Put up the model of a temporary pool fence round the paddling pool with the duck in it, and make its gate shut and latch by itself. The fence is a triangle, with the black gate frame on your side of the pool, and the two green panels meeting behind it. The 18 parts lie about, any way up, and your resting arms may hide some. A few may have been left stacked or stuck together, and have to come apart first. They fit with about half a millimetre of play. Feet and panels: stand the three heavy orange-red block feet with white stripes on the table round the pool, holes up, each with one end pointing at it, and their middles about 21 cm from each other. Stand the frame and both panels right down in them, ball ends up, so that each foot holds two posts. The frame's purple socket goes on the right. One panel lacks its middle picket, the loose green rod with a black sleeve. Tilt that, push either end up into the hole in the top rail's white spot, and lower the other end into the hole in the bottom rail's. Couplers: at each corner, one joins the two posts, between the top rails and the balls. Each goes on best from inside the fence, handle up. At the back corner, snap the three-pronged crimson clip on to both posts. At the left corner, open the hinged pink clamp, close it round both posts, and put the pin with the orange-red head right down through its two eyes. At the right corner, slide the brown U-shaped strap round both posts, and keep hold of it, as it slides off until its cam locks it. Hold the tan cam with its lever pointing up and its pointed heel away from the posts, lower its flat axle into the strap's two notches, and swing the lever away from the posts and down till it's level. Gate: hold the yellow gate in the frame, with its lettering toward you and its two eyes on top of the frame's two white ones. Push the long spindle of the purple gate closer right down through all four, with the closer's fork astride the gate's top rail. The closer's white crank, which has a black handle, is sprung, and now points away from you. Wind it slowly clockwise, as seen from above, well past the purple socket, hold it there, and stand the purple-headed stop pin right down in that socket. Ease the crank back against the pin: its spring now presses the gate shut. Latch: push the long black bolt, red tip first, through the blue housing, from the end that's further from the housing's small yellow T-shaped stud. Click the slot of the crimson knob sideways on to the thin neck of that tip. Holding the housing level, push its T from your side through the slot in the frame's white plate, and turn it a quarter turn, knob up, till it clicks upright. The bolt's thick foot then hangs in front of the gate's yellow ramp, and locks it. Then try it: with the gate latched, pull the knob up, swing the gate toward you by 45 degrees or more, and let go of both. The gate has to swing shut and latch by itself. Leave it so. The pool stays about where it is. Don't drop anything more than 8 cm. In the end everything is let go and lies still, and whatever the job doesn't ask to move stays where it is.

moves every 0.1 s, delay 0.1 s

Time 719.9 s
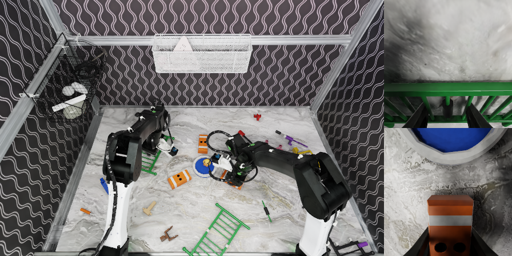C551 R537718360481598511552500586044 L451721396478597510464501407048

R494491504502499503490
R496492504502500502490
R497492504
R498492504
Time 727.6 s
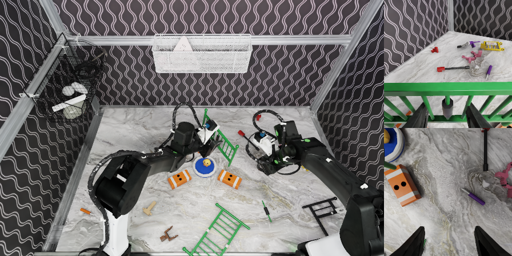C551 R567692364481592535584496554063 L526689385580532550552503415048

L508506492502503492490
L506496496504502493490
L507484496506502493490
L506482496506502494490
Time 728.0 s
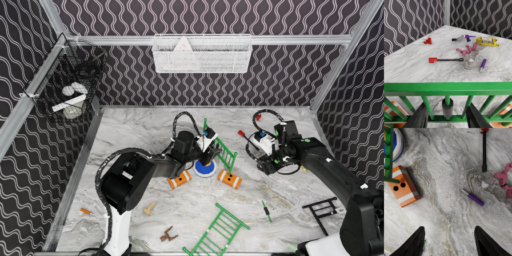C551 R567692364482591536584496553063 L526694384581532549552499415048

L506484496506502495490
L506486496506502495490
L505486496505502496490
L504487497505502496490
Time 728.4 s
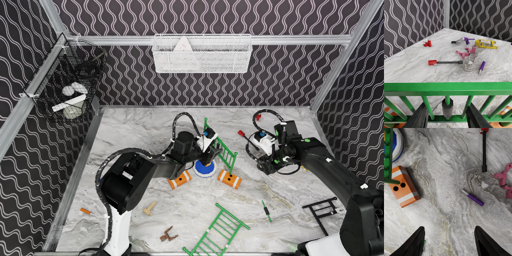C551 R567692364482591536584496553063 L527693384582529549551499414048

L503489499504501497490
L501491501503500498490
L500494501
L500497500
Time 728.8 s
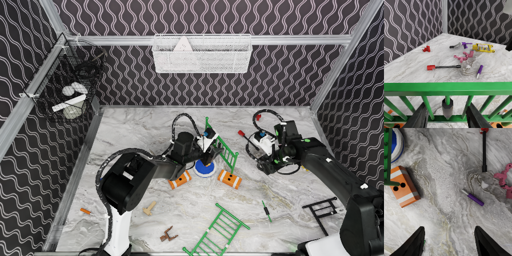C551 R567692364482591536584496553063 L528691383583525549551500414048

L500498500
hold
hold
hold
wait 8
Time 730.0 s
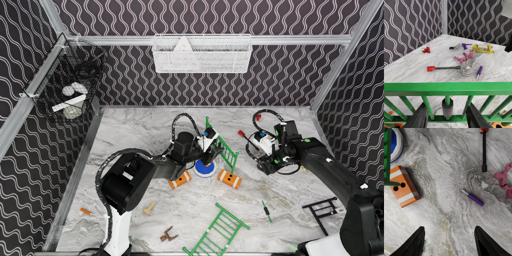C551 R567692364482591536584496553063 L528691383584525549550501414048

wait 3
L499503500
L500505500501500500490
L500509499
L500512498
L500510499
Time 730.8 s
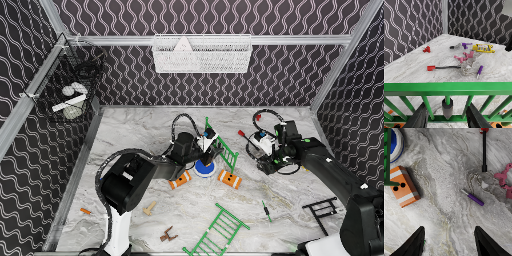C551 R567692364482591536584496553063 L528691383583525549551501414048

L501511500
L501512501
L501515502
L501518501
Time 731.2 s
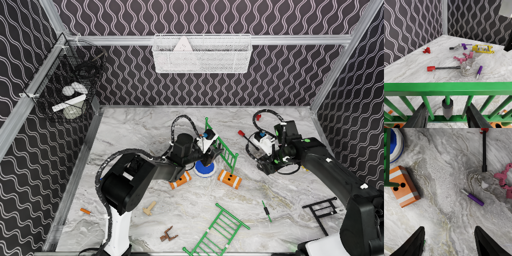C551 R567692364482591536584496553063 L528691383584523550551502414048

L501521501498500502490
L500523501498500502490
L500522501
L500521501
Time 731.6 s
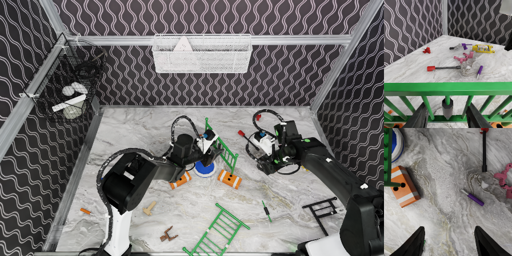C551 R567692364482591536584496553063 L528692383584524550551502414048

L500518500
L500516501
L500515501
L500514501
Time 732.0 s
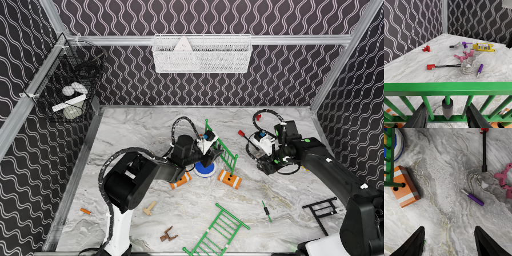C551 R567692364482591536584496553063 L528694383583524549551501414048

L500508500
hold
hold
hold
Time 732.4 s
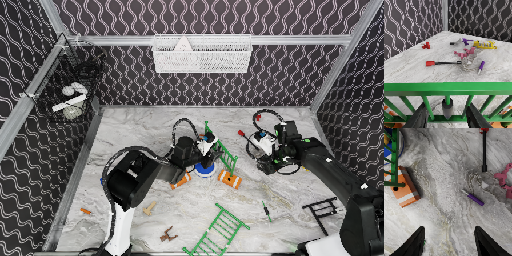C551 R567692364482591536584496553063 L528696383583525550551501414048

L500505500
L500509500
L500510501
L500513500
L499515500
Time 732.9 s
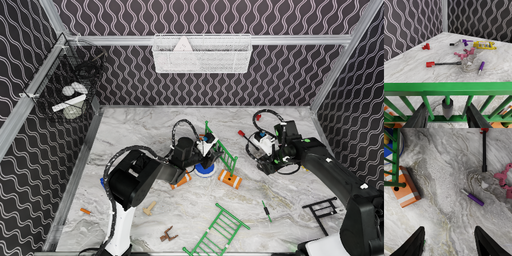C551 R567692364482591536584496553063 L528697383584524550551502414048

L499516500
L499512499498500502490
L498509499
L498507499
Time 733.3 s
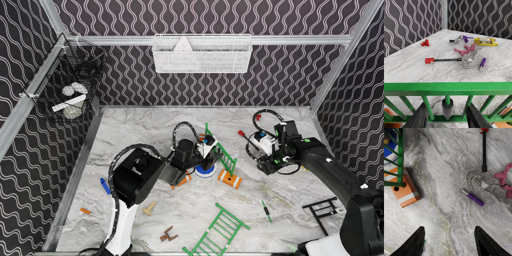C551 R567692364482591536584496553063 L528701383583525549551501414048

L498506499
L498506499
L498507499
L498506499
L498506499
L499506499
L499506499
L499506499
L499506499
L499506499
L499505499
L499504499
L500504499
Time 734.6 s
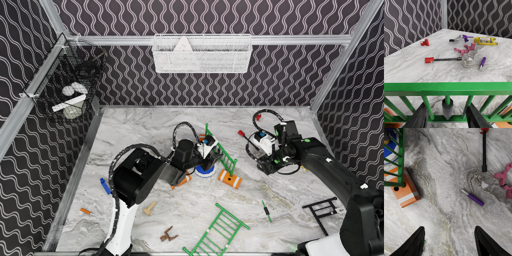C551 R567692364482591536584496553063 L528701383583525549550502414048

L500504499
L499504499
L499504499
L499504499
L500504499
L500503499
L500503499
L499503499
L499503499
L499503499
L500502499
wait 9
L500499500500500500514
L500497500500500499508
L501496500501500499505
L505479506507500495500
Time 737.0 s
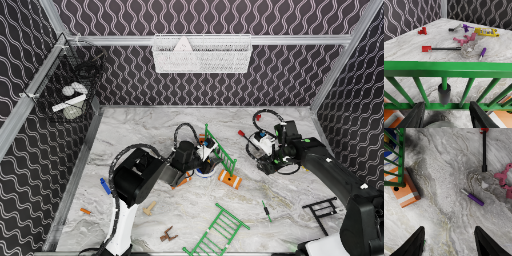C551 R567692364482591536584496553063 L526708381581534547551497414057

L507470510511501492500
L507467511512500492500
L508466511513501491500
L509465510513501491500
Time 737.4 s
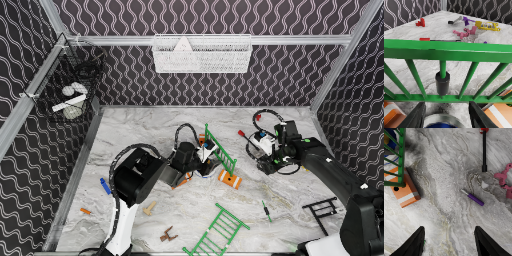C551 R567692364482591536584496553063 L526710380581537546551496414056

L508465511513501491500
L508467510512501492500
L507470509511501493500
L506475507509500494500
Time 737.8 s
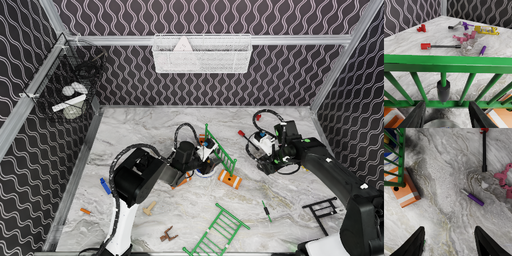C551 R567692364482591536584496553063 L527706381582532547550498414056

L504481504507500495500
L502487503505500497500
L500491502503500498500
L500495501
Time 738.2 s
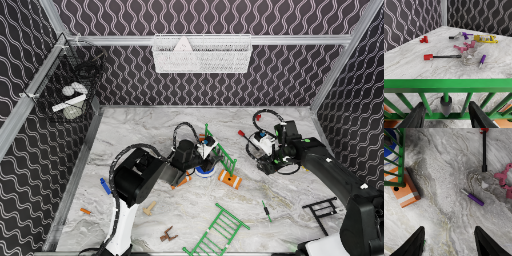C551 R567692364482591536584496553063 L528703383583527549550501414056

L500497500
hold
hold
hold
R504514466480512497474 L492498494499501501500
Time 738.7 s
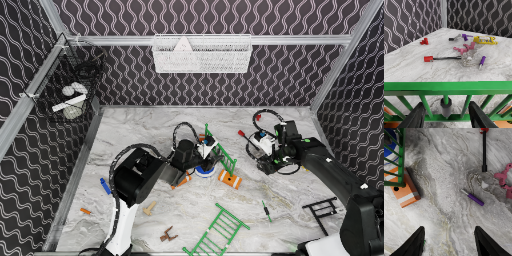C551 R567692364482591536584496553063 L528702383584526549550501413056

R508528431460523493474 L484498488499502501500
R509530414451528488486 L472507477494503507500
R509524413450529483500 L462518470489503512500
R502516441465522484500 L477513467492508516500
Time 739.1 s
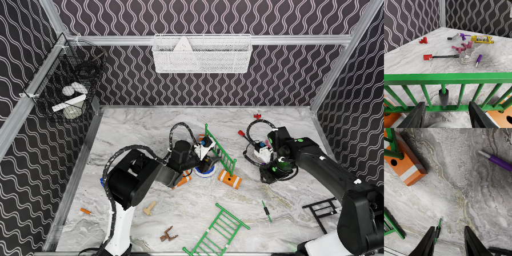C551 R567701344491600500594508534037 L522701378584529546549500413056

R495512468479516486500 L494507466497513518500
R500517472485510488500 L506512462498519520500
R507522468486506489500 L509520460498522521500
R511517472488503491500 L510527454497525522500
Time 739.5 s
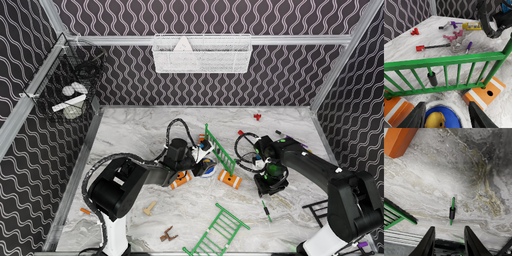C551 R565706336500599483597504522037 L521700372583540538539505408056

R509511481492501493500 L507530449496526522500
R505503492496500496500 L501529442495529522500
R504501494497500497500 L497525437495532522500
R504501494497499497500 L491520427494537521500
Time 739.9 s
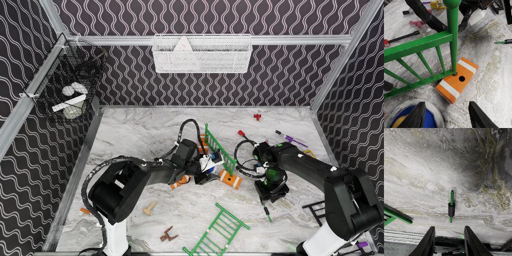C551 R567709332503597477598502519037 L525707357580558514510510401056

R504501493497499497500 L486516417492541520500
R504501494497499497500 L483508409491545516500
R503501494497499497500 L481500404490548512500
R503500495498500498500 L493495420496542505500
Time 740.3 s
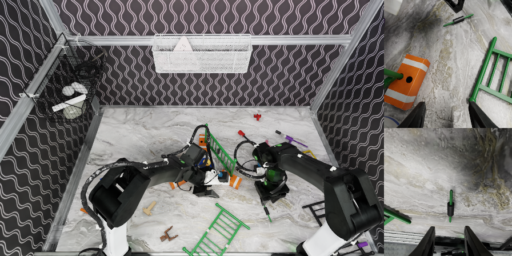C551 R567710331504597476598501520037 L524709339570570486474507404056

R502500496 L506493438501536498500
R501499498 L505505447498525499500
L501517451493518503500
L494519463491510506500
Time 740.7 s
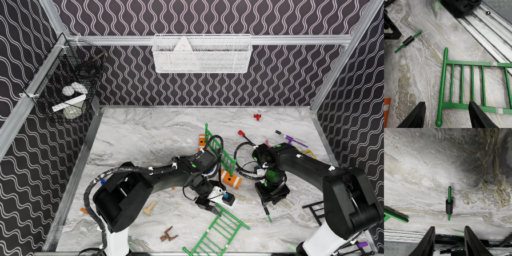C551 R568710330506596474598499520037 L527707320562570464442511419056

L490519473491506507500
R499499502 L487517482491503507500
L487515484492502506500
R499499501 L486515485492502506500
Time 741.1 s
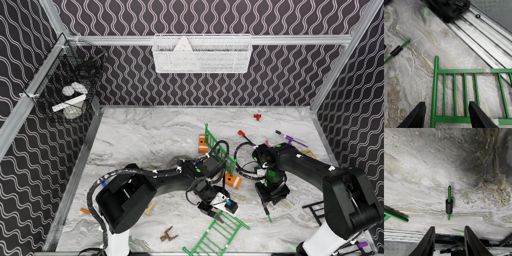C551 R568710330506596474598499520037 L528708317560570462439510422056

L486515485492502506500
L489512488493501505500
L493507491495501504500
L496502495497501502500
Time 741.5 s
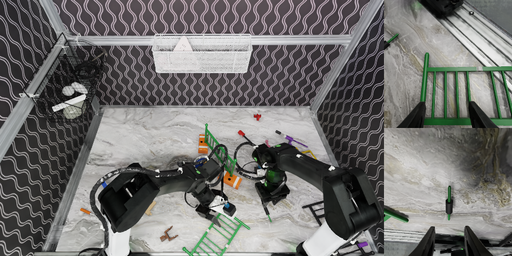C551 R568710330506596474598499520037 L525711314557570457438503422056

L499500498
hold
hold
L502499502
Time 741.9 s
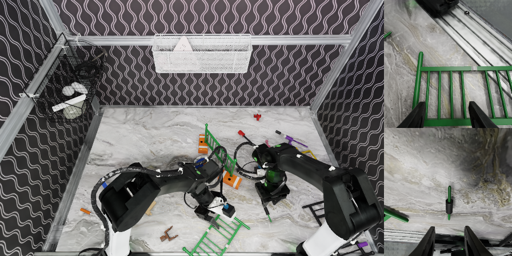C551 R568710330506596474598499520037 L524712313555570455437500422056

L502499502
L502499502
L502498502
L502498502
L501498502
L501499501
hold
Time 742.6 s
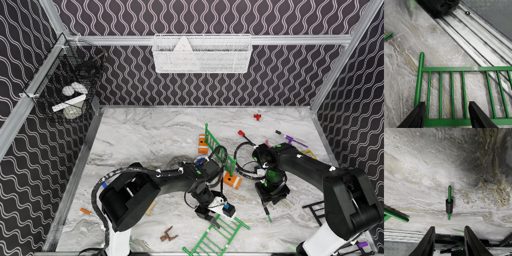C551 R568710330506596474598499520037 L524712313556570455437501422056

hold
R499512502502500501490 L503499503501499499476
R499523503503500501490 L505499506503498498476
R500528499503500501494 L509506501502498499487
R500527498 L511512495
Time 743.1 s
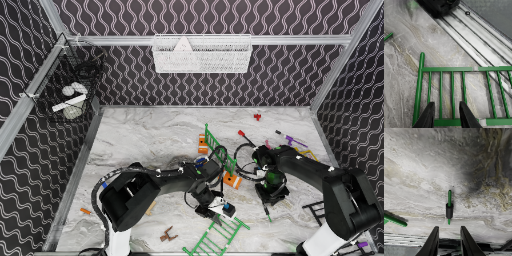C551 R568714329505597476598499520027 L525711314557570456437502422032

R499519501 L509513494
R500517499500500500500 L506514493
R501517495498500499500 L504514496
R502516492496500499500 L502513498500498502500
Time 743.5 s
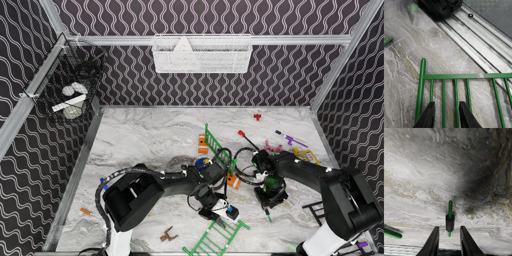C551 R568717329505598478598500520027 L528713312557569456437503423032

R502512493496500499500 L503514497500498502500
R501508497 L504514496501498502500
R501507497 L504512496
R502507497 L502512495501498502500
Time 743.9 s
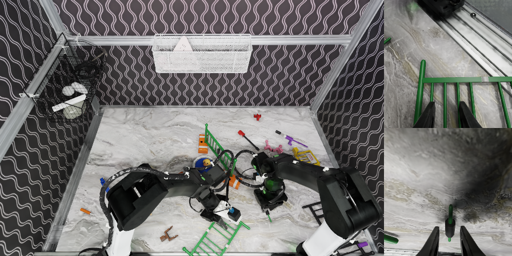C551 R568719328505597478598500520027 L530715311558569456437503423032

R502507496497500499500 L500513496501498503500
R502505496 L499515495500498504500
R501503498 L499515494500499504500
L498514495501499504500
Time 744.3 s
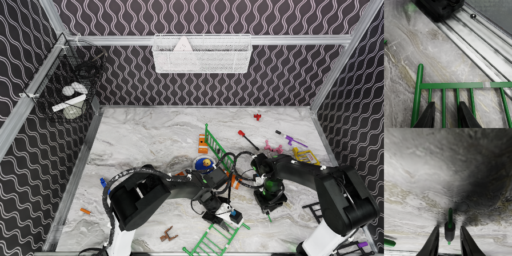C551 R569721327506597475598499520027 L531717310557569455437502423032

L497511498501498503500
L497509500501498503500
L496508500501498503500
L496508500501498503500
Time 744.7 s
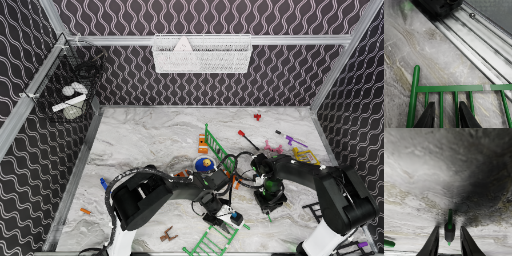C551 R569721327506597475598499520027 L532718309557569454436502423032

L496508500501498503500
L497507500501498503500
L498505500
L500503500
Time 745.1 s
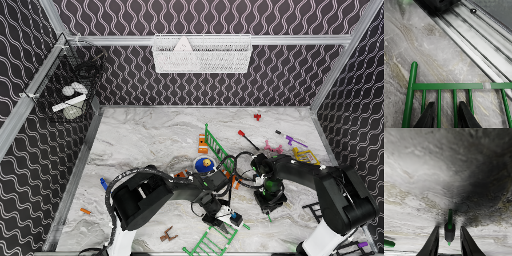C551 R569721327506597475598499520027 L531719309556570456437501422032

hold
hold
hold
hold
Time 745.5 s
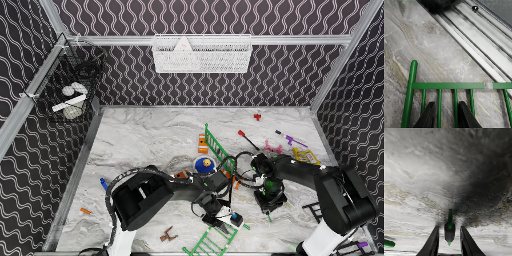C551 R569721327506597475598499520027 L531720309556571457438501422032

R500500500500500500478 L499500499500500500482
R500500500500500500478 L499500500500500500482
R500500500500500500491 L500499500500500500490
R500500500500500500495 L500499500500500500491
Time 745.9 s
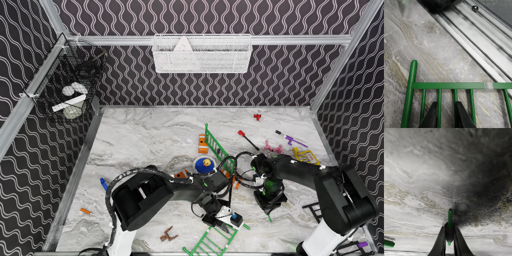C551 R569721327506597475598499520011 L531720309556571457438501422024

R500500500500500500495 L500499500500500500491
R500500500500500500495
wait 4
R504487489495500498490 L493493495497500504490
R508474478490500496490 L486486491494500507490
R508462479492500497490 L488472494492496508490
R506454485498500499490 L492458499491493508490
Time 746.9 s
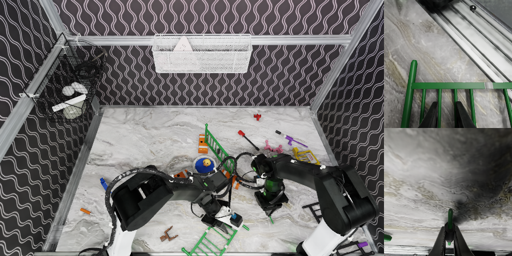C551 R570718324508595469598498520011 L528719307552572454438495422024

R509459479504500502490 L502443524491484504490
R514467468506500502490 L509433545492477501490
R513481470503500501490 L506429561491471500490
R510490478 L500429565489469499490
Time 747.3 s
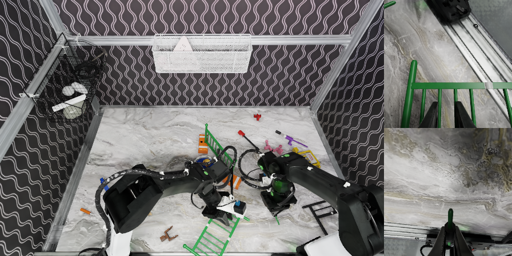C551 R571708320505597477598499520011 L530707315555572458450488414024

R505496490 L493430560487470499490
R503498493 L489430555486470498490
R503499494 L484434546482469500490
R503499494 L480438538478468501490
